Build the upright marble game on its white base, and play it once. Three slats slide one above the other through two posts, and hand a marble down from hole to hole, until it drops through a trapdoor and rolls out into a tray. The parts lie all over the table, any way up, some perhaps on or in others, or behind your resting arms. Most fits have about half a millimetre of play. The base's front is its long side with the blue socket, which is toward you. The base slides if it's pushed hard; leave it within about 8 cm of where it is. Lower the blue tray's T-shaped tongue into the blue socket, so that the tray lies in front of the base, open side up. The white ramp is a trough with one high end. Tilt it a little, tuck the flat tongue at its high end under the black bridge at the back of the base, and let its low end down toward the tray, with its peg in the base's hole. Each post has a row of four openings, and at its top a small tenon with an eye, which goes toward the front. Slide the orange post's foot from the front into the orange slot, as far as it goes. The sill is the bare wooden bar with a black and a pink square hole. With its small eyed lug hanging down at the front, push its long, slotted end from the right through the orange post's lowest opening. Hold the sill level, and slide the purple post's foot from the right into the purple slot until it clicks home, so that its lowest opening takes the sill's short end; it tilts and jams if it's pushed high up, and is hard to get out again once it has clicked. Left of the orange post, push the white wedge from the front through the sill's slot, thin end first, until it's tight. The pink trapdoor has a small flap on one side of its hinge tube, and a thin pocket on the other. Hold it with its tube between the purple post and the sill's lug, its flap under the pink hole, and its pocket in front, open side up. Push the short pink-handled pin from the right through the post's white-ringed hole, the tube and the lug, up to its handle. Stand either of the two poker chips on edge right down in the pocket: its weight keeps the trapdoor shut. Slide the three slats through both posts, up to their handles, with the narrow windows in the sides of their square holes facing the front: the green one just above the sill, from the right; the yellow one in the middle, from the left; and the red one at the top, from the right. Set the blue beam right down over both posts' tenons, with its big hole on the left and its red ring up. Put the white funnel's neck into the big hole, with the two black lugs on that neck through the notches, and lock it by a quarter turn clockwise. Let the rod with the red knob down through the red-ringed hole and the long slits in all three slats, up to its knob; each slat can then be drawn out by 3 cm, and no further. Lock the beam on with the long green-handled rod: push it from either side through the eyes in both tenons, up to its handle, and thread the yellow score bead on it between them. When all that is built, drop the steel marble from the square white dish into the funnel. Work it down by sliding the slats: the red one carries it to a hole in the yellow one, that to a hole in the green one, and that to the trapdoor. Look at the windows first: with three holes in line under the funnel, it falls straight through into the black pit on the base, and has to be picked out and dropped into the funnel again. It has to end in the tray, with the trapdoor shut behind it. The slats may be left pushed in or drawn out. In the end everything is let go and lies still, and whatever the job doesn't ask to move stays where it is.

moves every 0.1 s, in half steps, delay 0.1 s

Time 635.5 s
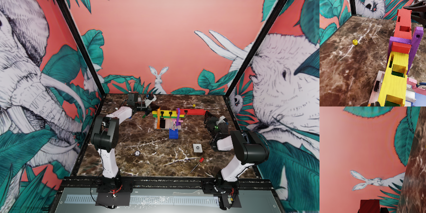C550 R583678389488500599499600500016 L500673393593529524526499403000

R441500486499482498500 L487610487461488521500
R436500486499480498500 L487610487461488521500
R434500486499478498500 L487610487462488522500
R427500487499474498500 L487610487462488522500
R500500500500500500500 L487610487462488522500
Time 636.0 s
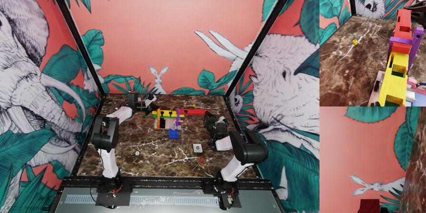C550 R583677390493500600499600500016 L500673393593529524526499403000

R500500500500500500500 L487610487461488521500
R496500500 L487610487461488521500
R495500499 L487610487461488521500
R492500495500500500500 L487610487462488522500
R489500490500502500500 L487610487462488522500
R484500489 L486610488462488522500
R477500485499502498500 L486610488461488521500
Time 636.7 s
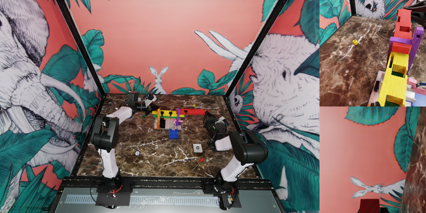C550 R583677390496500600499600500016 L500673393593529524526499403000

R480500486 L487610487461488521500
R474500487 L487610487461488521500
R468500489499492498500 L486610488461488521500
R465500488499492498500 L486610488462488522500
R459500489499490498500 L486610488462488522500
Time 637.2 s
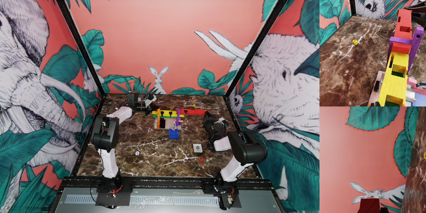C550 R583677389502500600499600500016 L500673393593529524526499403000

R454500490499488498500 L486610488461488521500
R453500491499484498500 L487610487461488521500
R457500493499486498500 L486610488461488521500
R466500494499490498500 L486610488462488522500
R466500494499490498500 L486610488462488522500
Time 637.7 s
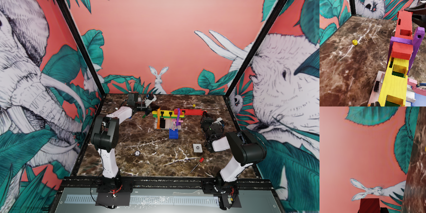C550 R579677389500500600499600500016 L501673393593529524526499403000

R467500496499492498500 L486610488462486522500
R470502497499494498500 L486610488461486521500
R473502497 L486610488461486521500
R474502499 L486610488462488522500
R475502501 L486610488462488522500
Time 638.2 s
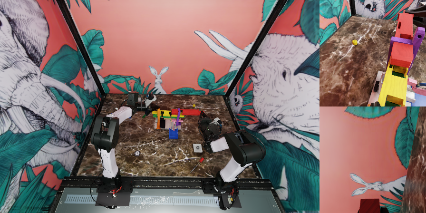C550 R574677388498500600500600500016 L501673393593529524526499403000

R478502502 L486610488462488522500
R478502502 L486610488462488522500
R478502502 L486610488462488522500
R478502502 L486610488462486522500
R478504502 L486610488462486522500
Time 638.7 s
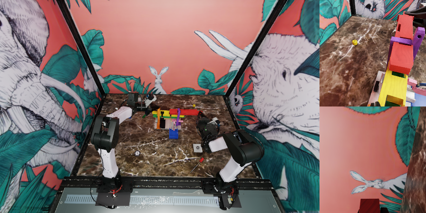C550 R571677388498500600500600500016 L501673393593529524526499403000

R478504502 L486610488462486522500
R479504500 L486610488462488522500
R479504500 L486610488462488522500
R479504500 L486610488462488522500
R478504502 L486610488462488522500
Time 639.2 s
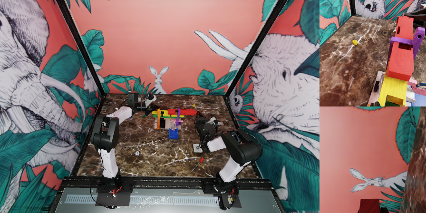C550 R568677388498500600500600500016 L501673393593529524526499403000

R478504502 L486610488462488522500
R478504502 L486610488462488522500
R479504500 L486610488462486522500
R479504500 L486610488462486522500
R479504500 L486610488462488522500
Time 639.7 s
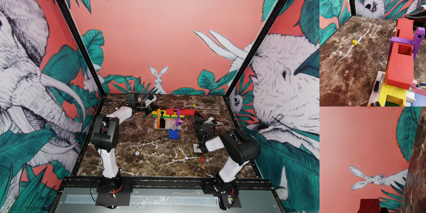C550 R564677388497500600500600500016 L501673393593529524526499403000

R480504502 L486610488462488522500
R478504502 L486610488462488522500
R478504502 L486610488462486522500
R478504502 L486610488462486522500
R478504502 L486610488462488522500
